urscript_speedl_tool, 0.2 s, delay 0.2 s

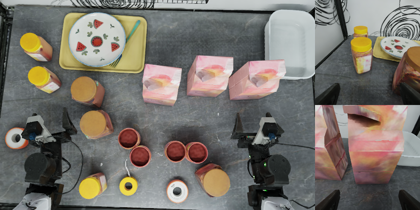R 306 764 81, -2 27 96, 100 -1 2, 90. L -318 757 86, -19 23 96, 98 -3 20, 90. Camera 865, 1 99 15, 100 -1 0

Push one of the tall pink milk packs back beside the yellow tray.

speedl(in_tool([0.049, -0.063, -0.017, 0.16, -0.28, -0.44]), a=5) # right
rq_move(18) # right
speedl(in_tool([0.000, 0.000, 0.000, 0.00, 0.00, 0.00]), a=5) # left
rq_move(0) # left
